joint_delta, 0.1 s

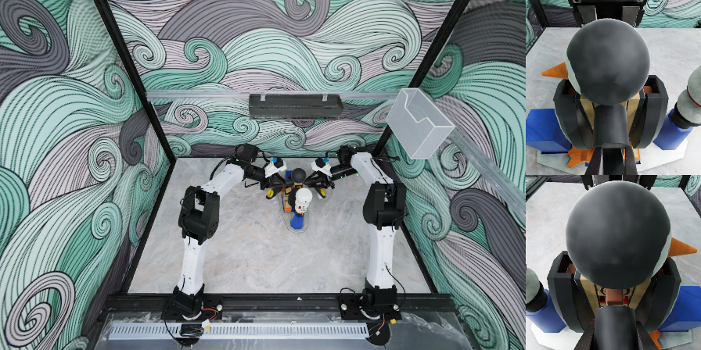R joints 2 133 120 -81 -62 -94, 437 -138 161, -6 88 -47, 100 7 0, 29. L joints -22 124 104 -33 53 46, 429 -17 168, 3 -88 -47, -100 -4 0, 16. Camera -138 68 869, 66 -1 -75, 0 -100 0

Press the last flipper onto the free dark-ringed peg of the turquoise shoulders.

R500494497502495500471 L500498495514494491499
